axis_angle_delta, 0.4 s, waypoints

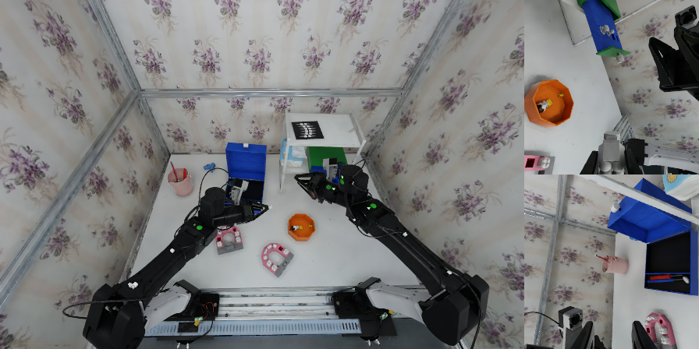R 323 -79 311, 64 70 -31, 4 -43 -90, 30. L 246 46 253, 34 -91 -25, -32 -36 87, 19. Camera -119 65 882, 63 -2 -77, -1 -100 1

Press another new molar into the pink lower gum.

right position: 3.4 -6.2 -2.5; rotation: -0.97 0.00 -0.24 37.0; gripper: 2.5
left position: -3.5 0.1 -6.1; rotation: 0.78 -0.46 -0.42 41.7; gripper: 1.4
